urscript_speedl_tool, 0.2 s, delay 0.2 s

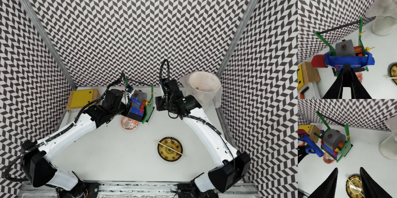R 60 595 465, -24 73 64, 96 11 24, 50. L -118 629 492, 33 58 75, 83 20 -52, 16. Camera 887, -1 78 63, 100 1 0

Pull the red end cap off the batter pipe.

speedl(in_tool([0.003, 0.001, 0.000, -0.01, -0.01, 0.02]), a=5) # right
rq_move(117) # right
speedl(in_tool([-0.049, 0.061, -0.031, 0.06, 0.13, 0.73]), a=5) # left
rq_move(255) # left
